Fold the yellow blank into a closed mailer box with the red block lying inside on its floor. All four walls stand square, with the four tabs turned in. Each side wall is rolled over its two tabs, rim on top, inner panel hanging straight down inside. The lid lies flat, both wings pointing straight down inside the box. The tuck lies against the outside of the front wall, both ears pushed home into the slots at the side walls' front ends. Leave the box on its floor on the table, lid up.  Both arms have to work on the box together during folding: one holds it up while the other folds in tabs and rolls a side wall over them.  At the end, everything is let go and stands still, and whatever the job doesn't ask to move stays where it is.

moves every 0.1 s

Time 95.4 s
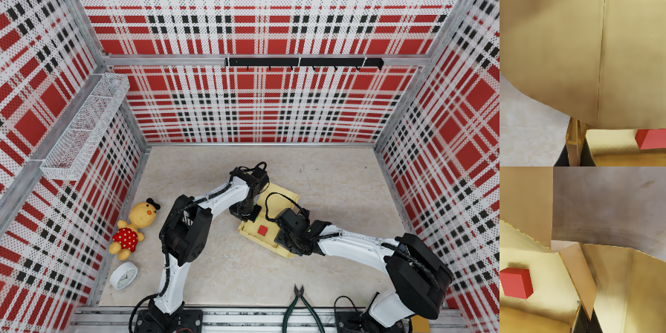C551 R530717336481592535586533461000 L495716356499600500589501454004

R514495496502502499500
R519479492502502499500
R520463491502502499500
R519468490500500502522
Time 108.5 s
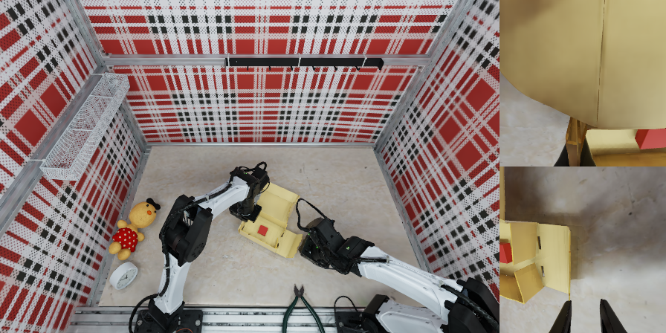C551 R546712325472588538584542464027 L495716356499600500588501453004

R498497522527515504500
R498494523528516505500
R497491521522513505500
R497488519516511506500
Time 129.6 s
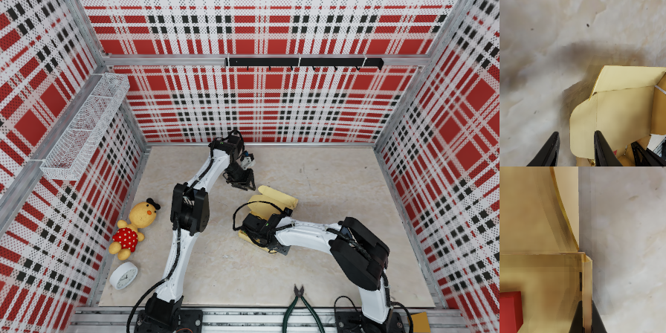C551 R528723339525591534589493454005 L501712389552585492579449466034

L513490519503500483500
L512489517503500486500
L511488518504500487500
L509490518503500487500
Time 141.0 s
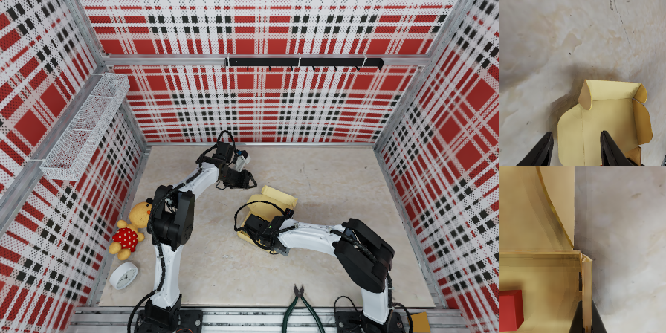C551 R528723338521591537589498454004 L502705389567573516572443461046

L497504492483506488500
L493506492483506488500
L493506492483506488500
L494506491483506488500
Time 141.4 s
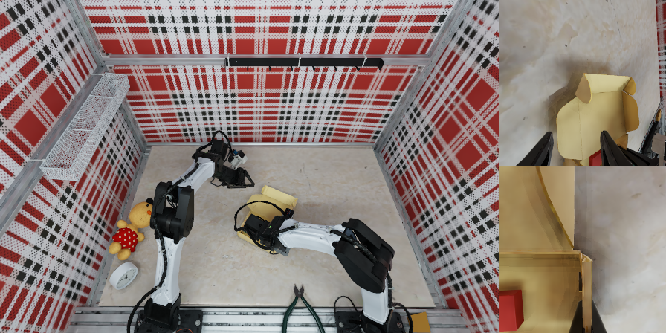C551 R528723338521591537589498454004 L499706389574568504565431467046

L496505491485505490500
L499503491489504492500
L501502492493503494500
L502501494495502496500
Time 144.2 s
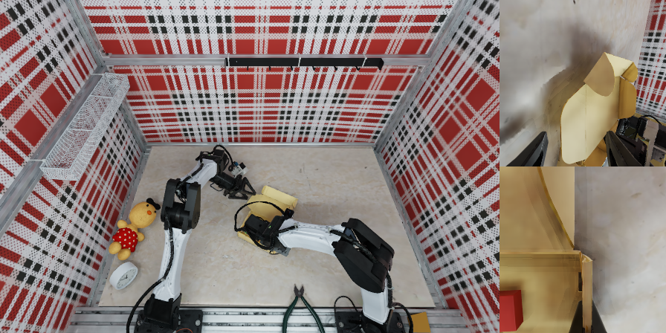C551 R528723338521591536589498454004 L501716383581556482554417485056

L511502498
L512502497
L510501497
L508500497
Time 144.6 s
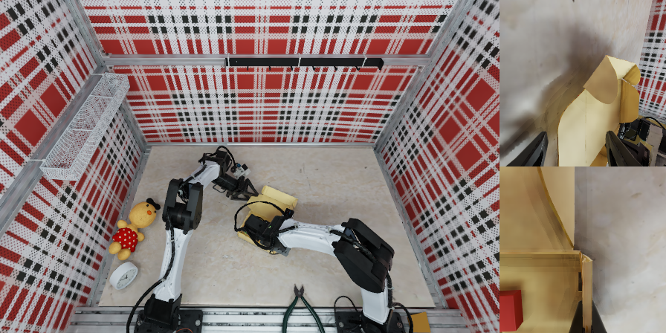C551 R528723338521591536589498454004 L504718383581556482554417484056

L505498499
L504497499
L503497498
L503497498500500500460
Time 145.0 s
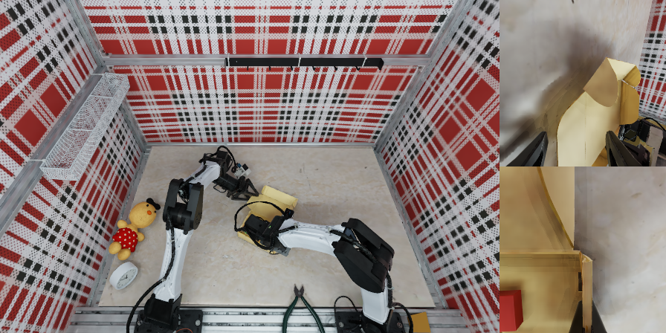C551 R528723338521591536589498454004 L504718383581556483554417485047

L503497498500500500460
L503495499501500500463
L502495499501500500483
L501495499501500500495
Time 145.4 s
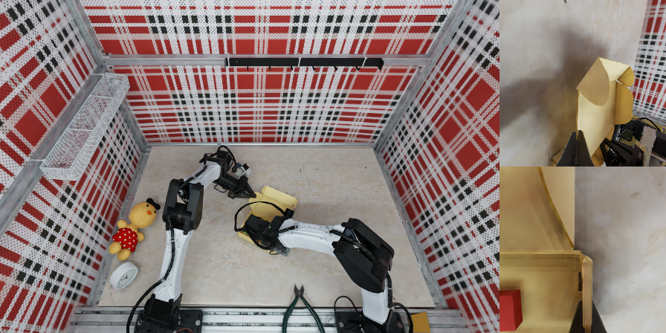C551 R528724338521591536589498454004 L505717383582554483553416486002

L498502499502501503500
L498503499501501503500
L498503499
L498503499
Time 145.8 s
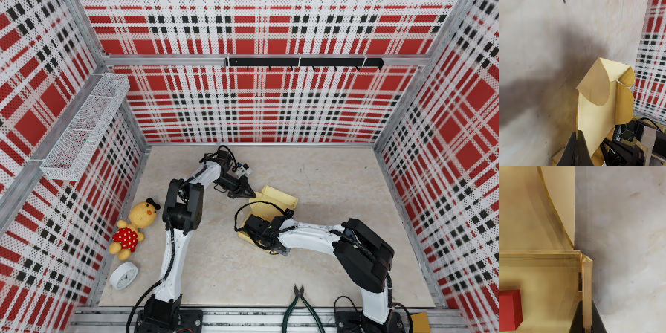C551 R528724338521591536589498454004 L505716383582555483553416486002

L498503499
L498503499
L498503499
L498503499
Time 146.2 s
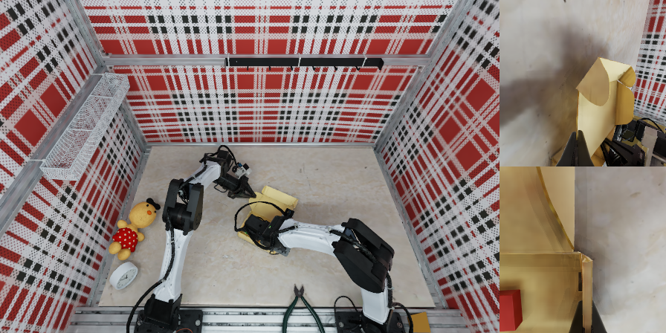C551 R528724338521591536589498454004 L505716383581555483554417486002

L499503500
L499502500
hold
L499502501
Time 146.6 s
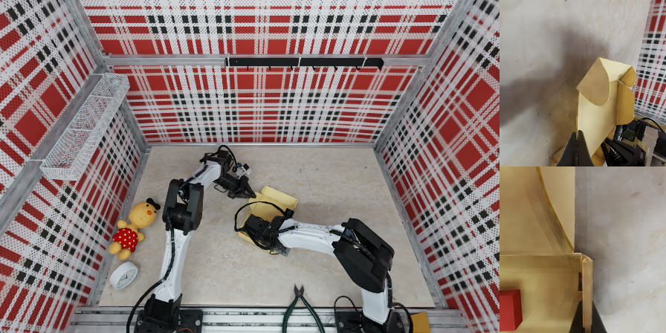C551 R528724338521591536589498454004 L505716382581556483554417485002

L499502501
L499502501
L499503500
L500503500
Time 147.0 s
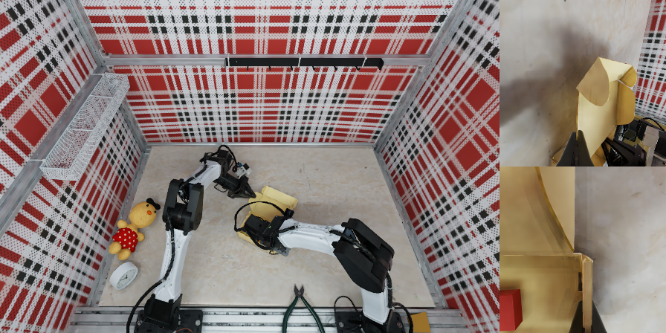C551 R528724338521591536589498454004 L505716382581557483554418485002

L500503500
L500501500504501505499
L500499499508502511500
L501497499511503517499
L501497499514503521499
L501497499515503522499
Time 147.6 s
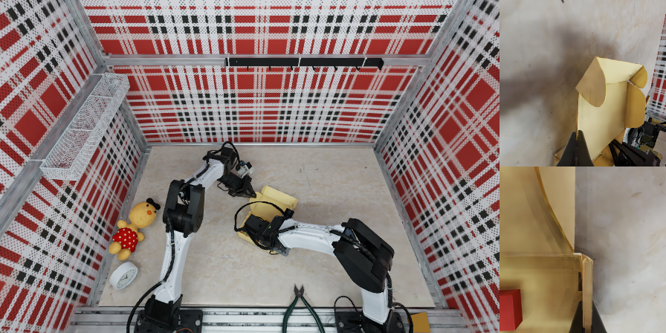C551 R528724338521591536589498454004 L505715382571569486565428475002

L501498499515503522499
L500499499515502522499
L500500500515501521499
L500500500515501521499
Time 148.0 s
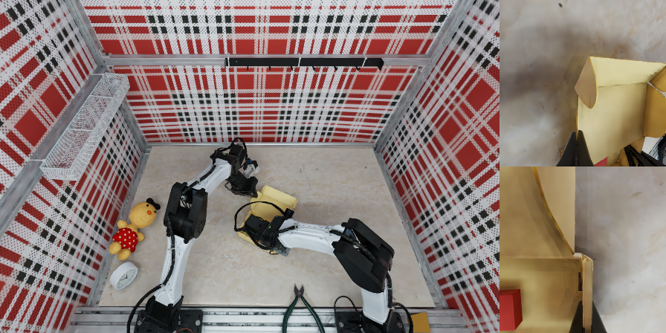C551 R528724338521591536589498454004 L506714381555584496577448463002

L500501500514501521500
L500501500514500521499
L500502500514500521499
L500502501514500521499
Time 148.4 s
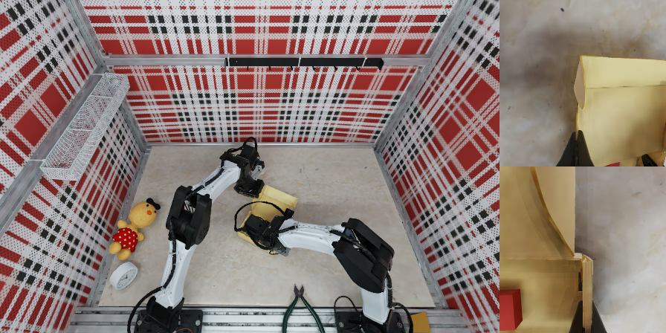C551 R528724338521591536589498454004 L508713381536593507584471454002

L499503501514500521499
L499503501514499521499
L499504501515499521499
L497504502511499515499
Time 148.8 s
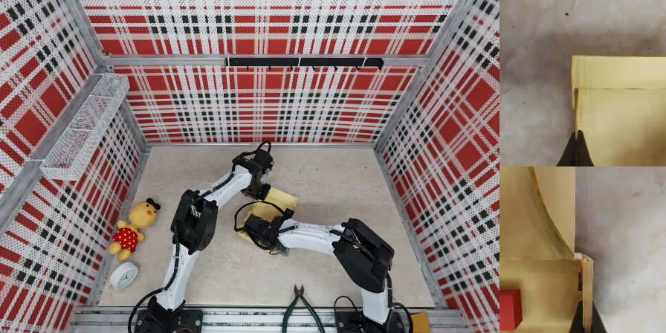C551 R528724338521591536589498454004 L509712380516597520586496450002

L496505503506498508499
L496505503503498503499
L498505502
L498505502
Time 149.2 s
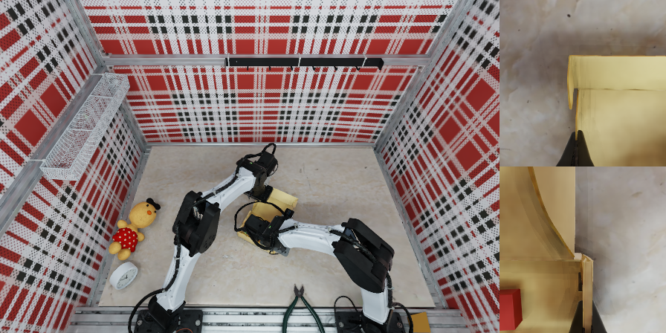C551 R528724338521591536589498454004 L509712379512596523586502449002

L498505502
L498505502501498500522
L497505503501498500522
L499504503500497499515
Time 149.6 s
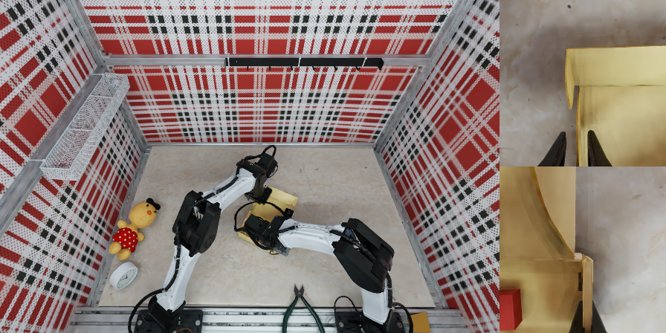C551 R528723339521590537589497455004 L508714379509597523585504447022

L503499505501496496500
L504498505501496496500
L503498504501496496500
L502498503500496497500
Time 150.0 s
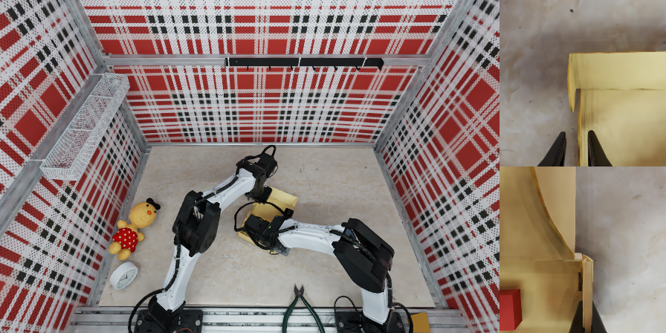C551 R528723339521590537589497455004 L508714380510596524586504449022

L502499501499497498500
L500488496
L499477494
L498466492
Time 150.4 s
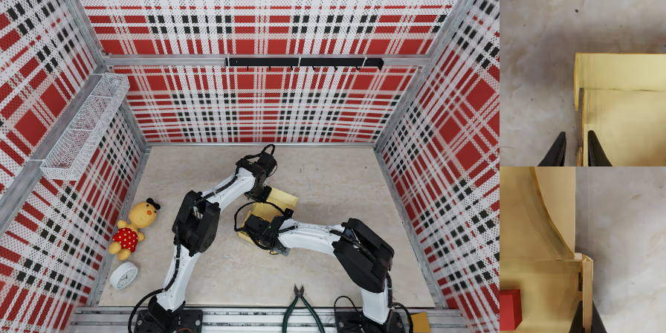C551 R528723339521590537589497455004 L507712380509597524587503451022

L498458490
L498462491
L499468492
L500475494502502498500
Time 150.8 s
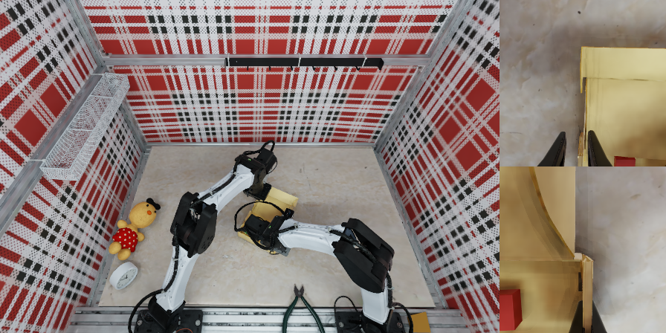C551 R528723338521590537589498454004 L507707378509597523587503452022

L501481496502502498500
L502482496502502498500
L502482496502502498500
L502484497
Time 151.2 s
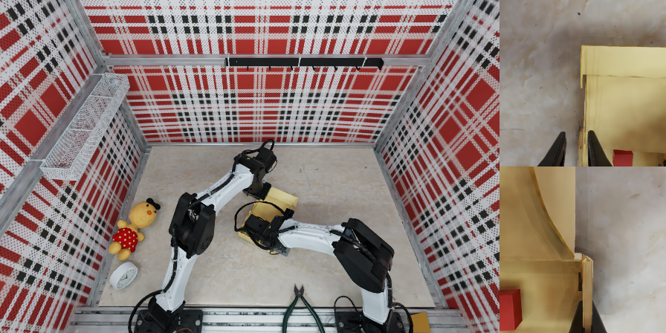C551 R528723338521591537589498454004 L506704378510597524587503452022

L502489498
L502496499
hold
hold
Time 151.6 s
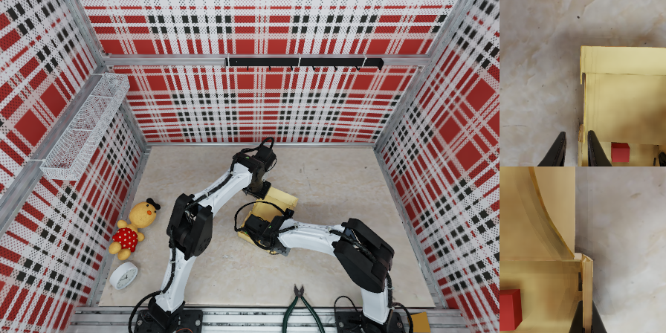C551 R528724338521591537589498454004 L506702377511596524587502451022

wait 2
L500502501
L500503500
L500503500
L500503500
L500503500
L500503500
L500503500
L500503500
L500503500
L500503500
L499503500
L499503500
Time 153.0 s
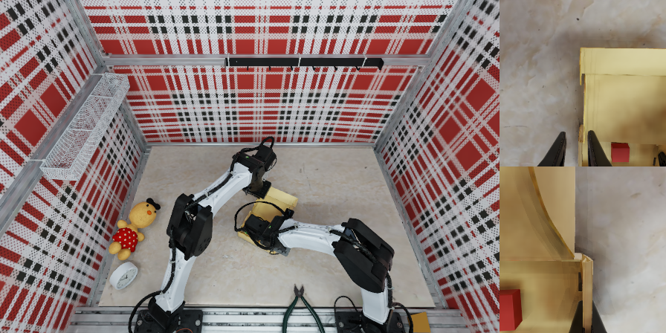C551 R528724338521591536589498454004 L507702378511596525587502451022

L498504495496492498478
L497506489493485495478
L496507485491479493493
L495507482490476491500
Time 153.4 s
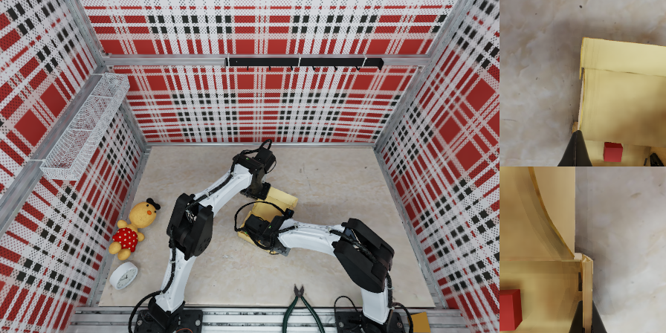C551 R528724338521591536589498454004 L506705375511597520592497461000

L495500483490474489500
L495494485492472488500
L495488487493472487500
L495488488493471487500
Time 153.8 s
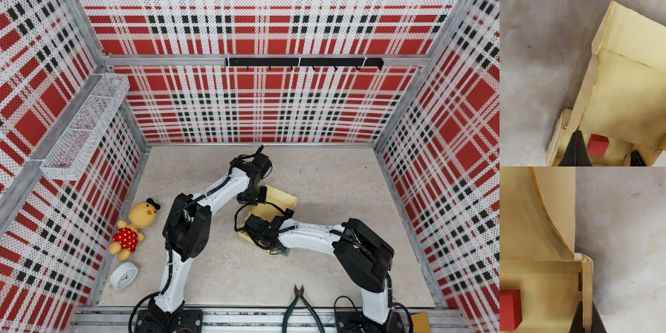C551 R528724338521591536589498454004 L504708369515598512598487485000

L495490488492471488500
L495493487492471488500
L495494486491472488500
L495493486491472488500
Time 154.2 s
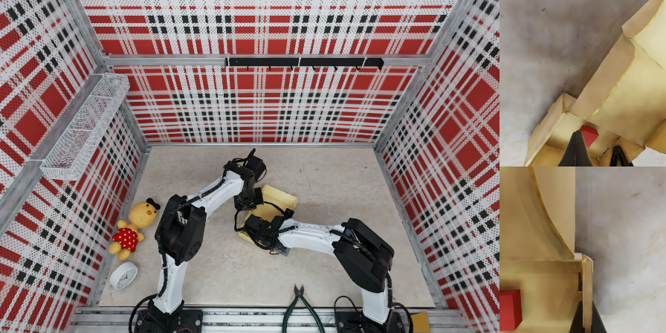C551 R528724338521591536589498454004 L502709364521597507597478512000

L496492488492472488500
L497492488492472488500
L497493488492472488500
L497493488492471488500
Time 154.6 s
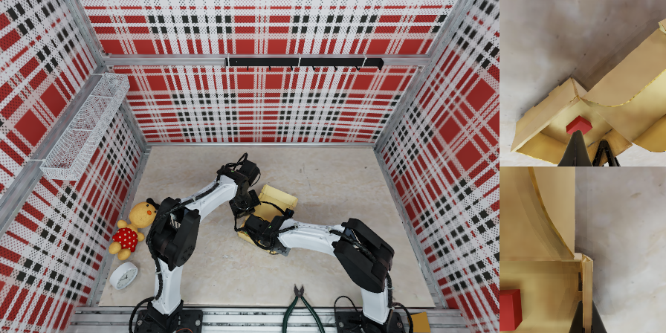C551 R528724338521591536589498454004 L501710359528596505588472538000

L497494488491471488500
L497493489491472488500
L498492494494479491500
L498492495495481491500
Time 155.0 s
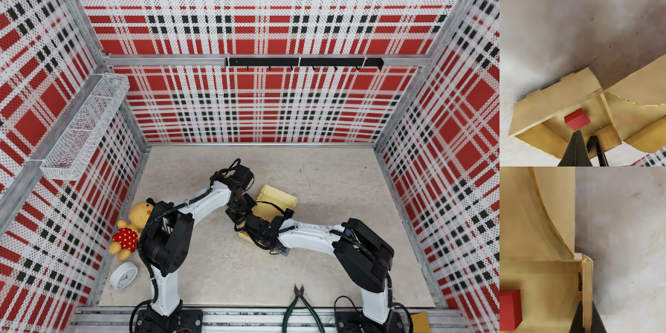C551 R528724338521591536589498454004 L499711355535594504574470560000

L499493494495482492500
L497494492494482492500
L497494493495482492500
L497493494495482492500
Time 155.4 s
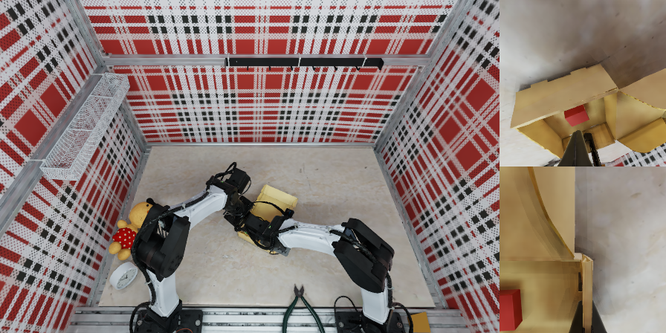C551 R528724338521591536589498454004 L499712352540592504562470572000

L497494494495482492500
L498493495496485493500
L499493498497489495500
L499492500499493496500
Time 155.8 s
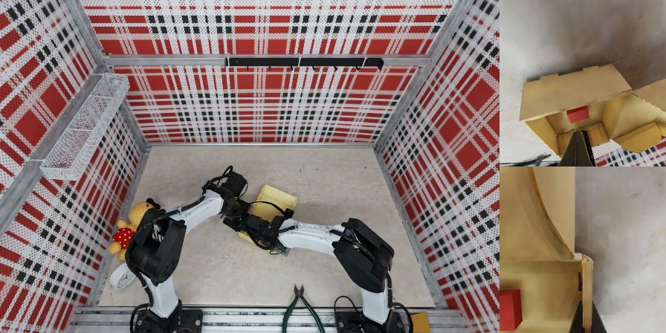C551 R528724338521591536589498454004 L498712351543590506552470580000

L499493501499496497500
L498493500500497498500
L498493499500497498500
L498494499
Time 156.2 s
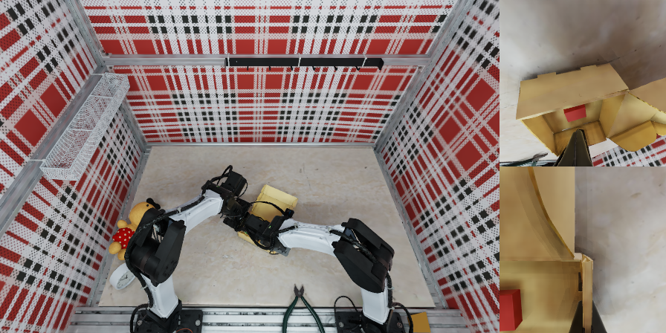C551 R528724338521591536589498454004 L499711351544590507550470581000

L498495499
L498497499
hold
hold
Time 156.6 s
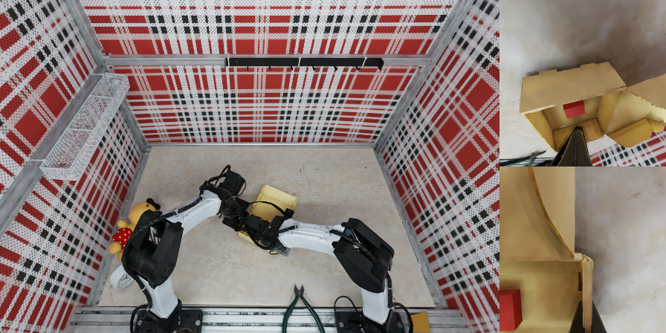C551 R528724338521591536589498454004 L498710351545589507548469582000

hold
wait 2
L505512501
L509524502
L513534503
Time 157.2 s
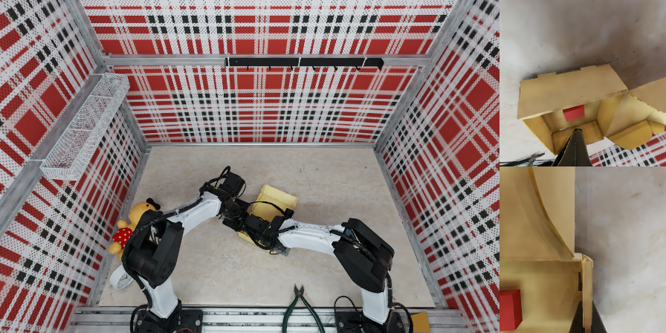C551 R528724338521591536589498454004 L498712351546589509547468582000

L515540504
L513535503
L509530503
L505526504
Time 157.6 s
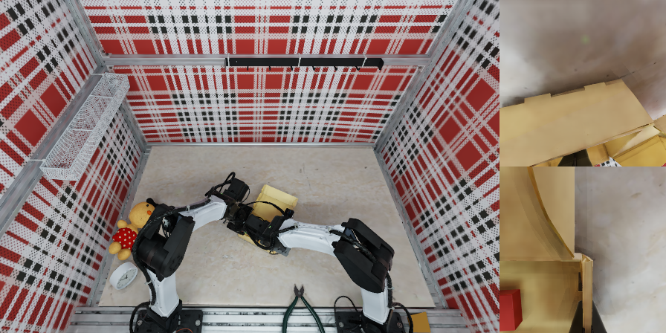C551 R528724338521591536589498454004 L501721352546588508547468582000

L503523502
L501524500
L501524499498501503500
L500525498498501503500
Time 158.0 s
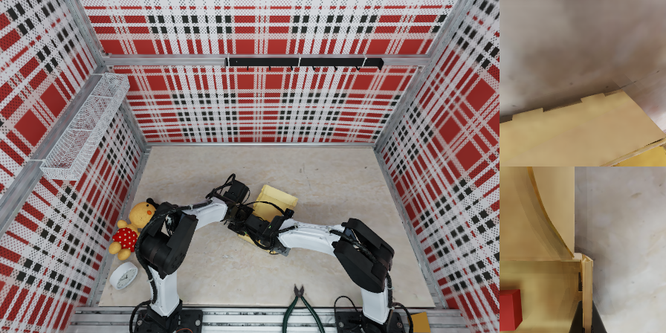C551 R528724338521591537589498454004 L502724353547588509546466582000

L500526497498501503500
L499522496498501503500
L499519496497501504500
L499517496497501504500
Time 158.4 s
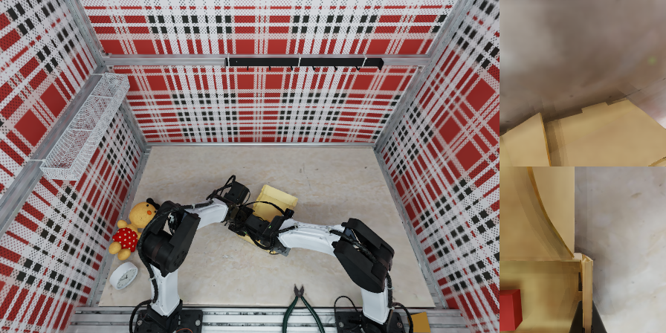C551 R528724338521591537589498454004 L502725353548587510546466582000

R498500501 L499517496497501504500
R496499502 L499516496497501504500
R494499503 L498516496497501504500
R493500504 L498515496497501504500
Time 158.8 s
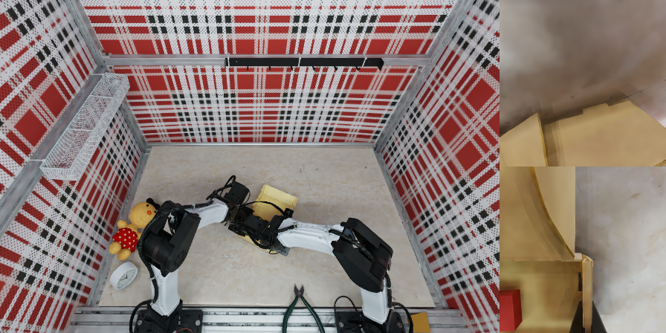C551 R528723338522591536589496454004 L502726353547587510546466582000

R493500504 L499515496497501504500
R494500503 L499515496497501504500
R494500503 L499515496497501503500
R494500503 L499515496497501503500
R494500503 L499515496497501504500
R494500503 L499515496497501504500
R494500503 L498515496497501504500
